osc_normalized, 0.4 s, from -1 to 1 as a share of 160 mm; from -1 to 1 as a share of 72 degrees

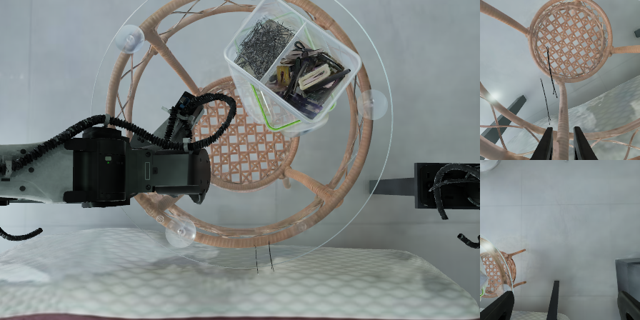R 271 -442 317, 48 0 -88, 1 -100 0, 94. L 45 122 42, 22 -18 -96, -50 -87 5, 19. Camera -9 4 704, 7 2 -100, 1 -100 -2

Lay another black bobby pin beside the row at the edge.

[0.000, 0.000, 0.000, 0.000, 0.000, 0.000, -1.00, -0.001, 0.029, -0.086, 0.041, 0.001, 0.003, 0.57]
